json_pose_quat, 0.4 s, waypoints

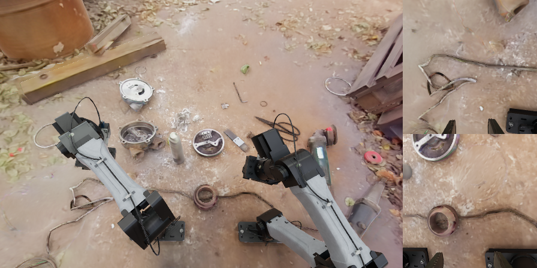R 149 -121 234, 34 18 -92, -13 -96 -23, 48. L 163 369 242, 19 19 -96, 2 -98 -19, 30. Camera -149 48 908, 55 0 -84, 1 -100 1
{"right": {"position": [0.149, -0.121, 0.234], "rotation": [0.105, -0.977, 0.084, -0.167], "gripper": 0.048}, "left": {"position": [0.163, 0.369, 0.242], "rotation": [0.096, -0.991, -0.001, -0.095], "gripper": 0.030}}

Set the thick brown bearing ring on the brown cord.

{"done": true}
